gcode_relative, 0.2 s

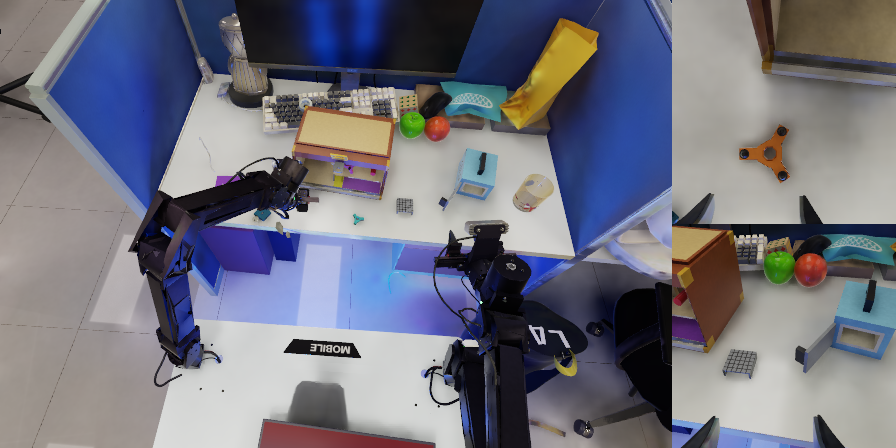R 264 -294 197, 93 13 -33, 13 -99 -1, 43. L 415 120 56, 51 -1 -86, 0 -100 1, 43. Camera -118 -21 908, 48 1 -88, 6 -100 2

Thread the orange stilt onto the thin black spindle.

T1 G91 G1 X0.0 Y0.0 Z0.0 A0.0 B0.0 C0.0 S44.0
T2 G91 G1 X0.2 Y-0.1 Z0.1 A0.0 B0.0 C0.0 S41.6
